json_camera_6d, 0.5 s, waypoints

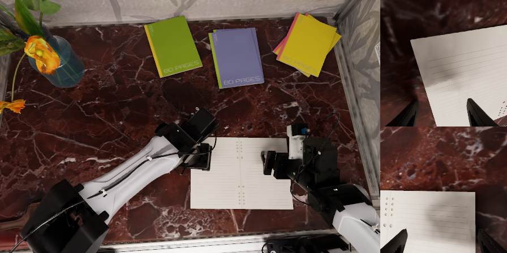R 255 83 730, -18 -27 95, 98 4 20, 91. L 18 100 734, 23 31 92, 97 3 -25, 62. Camera 758, 2 -28 -96
{"right": {"position": [0.255, 0.083, 0.730], "rotation": [0.090, -0.963, -0.254, 0.979, 0.039, 0.198], "gripper": 0.091}, "left": {"position": [0.018, 0.100, 0.734], "rotation": [0.108, -0.949, 0.297, 0.967, 0.031, -0.253], "gripper": 0.062}}

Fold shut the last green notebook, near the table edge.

{"right": {"position": [0.262, 0.103, 0.748], "rotation": [0.084, -0.980, -0.179, 0.986, 0.055, 0.159], "gripper": 0.091}, "left": {"position": [0.016, 0.107, 0.741], "rotation": [0.116, -0.944, 0.308, 0.967, 0.036, -0.254], "gripper": 0.061}}
